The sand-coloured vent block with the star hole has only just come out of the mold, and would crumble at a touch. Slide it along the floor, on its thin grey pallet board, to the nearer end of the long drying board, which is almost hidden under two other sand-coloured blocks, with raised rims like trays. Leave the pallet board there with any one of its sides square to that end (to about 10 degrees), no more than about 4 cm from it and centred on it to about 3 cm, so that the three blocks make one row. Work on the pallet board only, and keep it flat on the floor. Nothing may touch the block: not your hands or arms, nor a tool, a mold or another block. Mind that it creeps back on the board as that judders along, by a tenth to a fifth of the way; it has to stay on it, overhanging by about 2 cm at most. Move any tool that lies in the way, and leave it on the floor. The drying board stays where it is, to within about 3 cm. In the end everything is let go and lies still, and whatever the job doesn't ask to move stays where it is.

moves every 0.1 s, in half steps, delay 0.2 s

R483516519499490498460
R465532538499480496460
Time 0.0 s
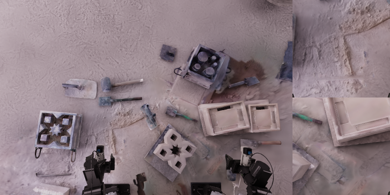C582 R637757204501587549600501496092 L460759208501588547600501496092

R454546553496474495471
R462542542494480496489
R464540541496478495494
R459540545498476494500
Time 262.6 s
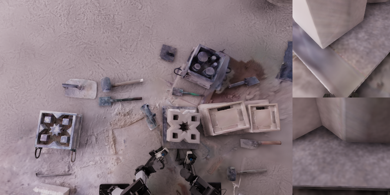C582 R590842199497549587600505500090 L553840203560555558569501428023

R505518526494502500500 L510506505
R503516526 L512506504
R505518526494504500500 L512506504
R494498547504506505500 L513508506
R483480570512510510500 L513512506497502499500
R471462589521512516500 L514514508
R473462589521510516500 L515514505
R459426613535510521500 L545476518505506485500
R442390638550510526500 L577438529512510474500
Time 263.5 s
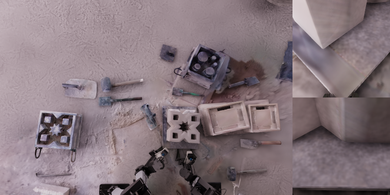C582 R590842199498550587600505499090 L553840203560555558569501428023

R500500500500500500500 L500500500500500500500
R500500500500500500500 L500500500500500500500
R497500497 L490506495
R497500497 L490506495
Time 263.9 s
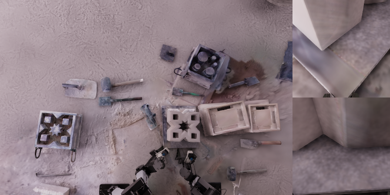C582 R590840201500547588600509496090 L554840204561554558569501427023

R499502496 L490506495
R502508493 L492504495
R500508494 L490504495
R502508493 L490504497
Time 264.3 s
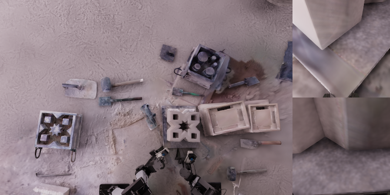C582 R590839201499545589599510496090 L554840204561554558569500427023

R502510493 L492506496
R502508493 L493506498
R502508493 L493506498
R500504496 L493506498
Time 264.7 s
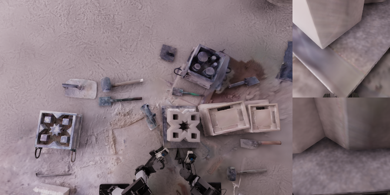C582 R590840201499545589599510496090 L553840203562553558569500427023

R501502497 L495506498
L496506500
L496504500
R503512490493488494500 L496500495497494503500
R505522483487478488500 L497498492498490505500
R502526482486478486500 L499494492497490503500
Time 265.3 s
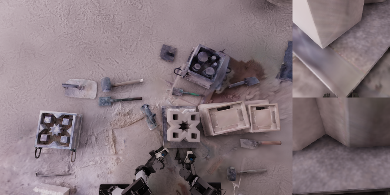C582 R589840201498546589599510497090 L553840203562553558569500427023

R498518494490484491500 L499494496499490503500
R496510508496490495500 L501494497500492500500
R499508515495494498500 L504496500
R501510519495498498500 L507496502
